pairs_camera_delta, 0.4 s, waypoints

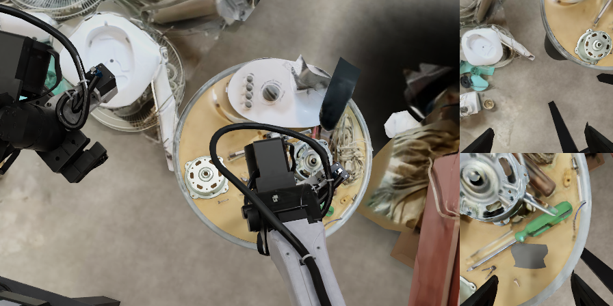R 95 102 830, 19 12 98, 59 78 -21, 75. L -226 -24 742, 21 7 98, 69 69 -20, 91. Camera 887, 0 -26 -97

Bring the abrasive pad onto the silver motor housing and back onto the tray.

R: position x=+1 y=+2 z=+5 rotation rx=-0.4 ry=+1.2 rz=-0.3 grip=+1 | L: position x=-1 y=-6 z=+3 rotation rx=+0.5 ry=+0.7 rz=+0.6 grip=+1
